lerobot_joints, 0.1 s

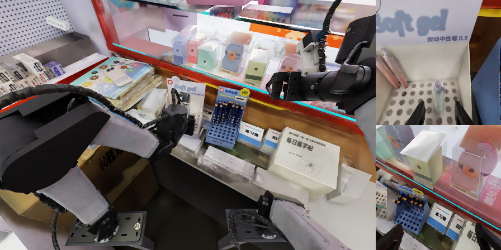R joints -18 53 65 -49 -14 -11, 277 -276 196, 82 0 -58, 0 -100 0, 93. L joints -41 95 33 40 -21 -8, 358 -8 5, 88 -31 -35, -33 -94 0, 39. Camera -82 2 454, 65 -2 -76, -2 -100 1
{"right_j1.pos": -17.8, "right_j2.pos": 52.5, "right_j3.pos": 64.9, "right_j4.pos": -48.7, "right_j5.pos": -14.4, "right_j6.pos": -10.8, "right_grip.pos": 100, "left_j1.pos": -41.2, "left_j2.pos": 95.1, "left_j3.pos": 33.0, "left_j4.pos": 40.1, "left_j5.pos": -20.6, "left_j6.pos": -8.1, "left_grip.pos": 42}

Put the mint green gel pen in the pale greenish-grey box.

{"right_j1.pos": -17.8, "right_j2.pos": 52.5, "right_j3.pos": 64.9, "right_j4.pos": -48.7, "right_j5.pos": -14.4, "right_j6.pos": -10.8, "right_grip.pos": 100, "left_j1.pos": -40.3, "left_j2.pos": 96.3, "left_j3.pos": 35.2, "left_j4.pos": 41.9, "left_j5.pos": -19.4, "left_j6.pos": -7.4, "left_grip.pos": 31}
